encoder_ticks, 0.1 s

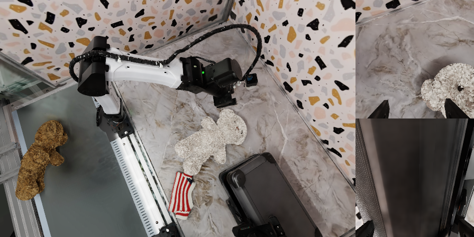R joints 1 72 51 -40 0 92, 306 -301 127, 49 0 -87, -87 1 -49, 93. L joints -22 100 78 -25 -1 0, 446 120 170, 65 -26 -72, -38 -93 0, 60. Camera 155 0 750, 11 22 -97, 89 -45 0
2062,2865,2627,1596,2051,3094,93,1794,3183,2940,1766,2037,2049,60

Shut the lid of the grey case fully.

2067,2829,2556,1660,2055,3098,93,1794,3183,2940,1766,2037,2049,60
